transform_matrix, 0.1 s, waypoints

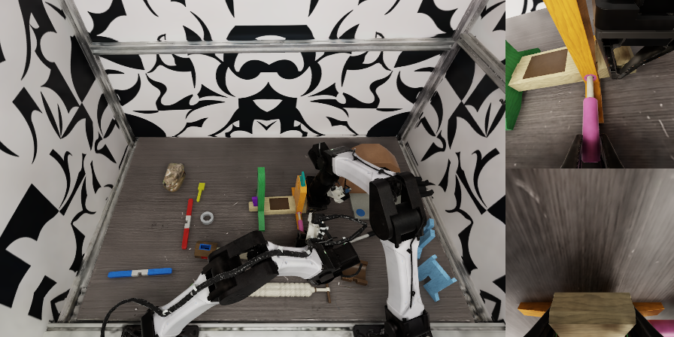R 411 -131 29, -2 24 -97, -100 -5 1, 60. L 295 -99 28, 85 14 -52, 2 -97 -23, 15. Camera -126 59 882, 63 0 -78, 0 -100 0
right matrix: 0.043 -0.999 -0.021 0.411 -0.970 -0.047 0.240 -0.131 -0.241 0.010 -0.971 0.029; gripper: 0.060
left matrix: 0.534 0.019 0.845 0.295 -0.185 -0.973 0.139 -0.099 0.825 -0.231 -0.516 0.028; gripper: 0.015

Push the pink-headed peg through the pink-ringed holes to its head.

right matrix: 0.034 -0.999 -0.007 0.416 -0.968 -0.035 0.249 -0.132 -0.249 -0.001 -0.968 0.029; gripper: 0.046
left matrix: 0.513 0.021 0.858 0.274 -0.206 -0.968 0.146 -0.100 0.834 -0.251 -0.492 0.029; gripper: 0.000
